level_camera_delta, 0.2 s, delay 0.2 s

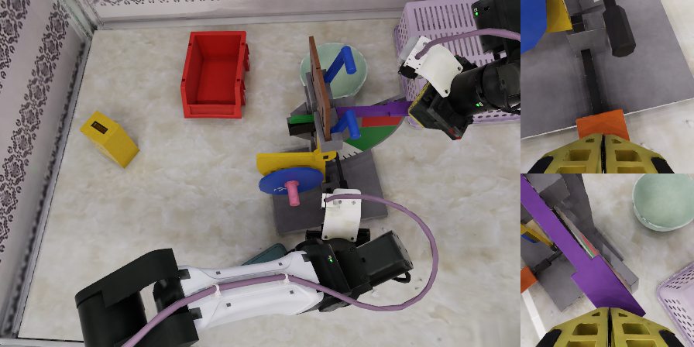R 153 634 376, -51 81 30, 53 2 85, 0. L 32 798 246, 6 74 67, 100 1 -9, 0. Camera 853, -12 91 41, 99 13 0

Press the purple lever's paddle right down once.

R501531496495501497500 L500500500500500500500
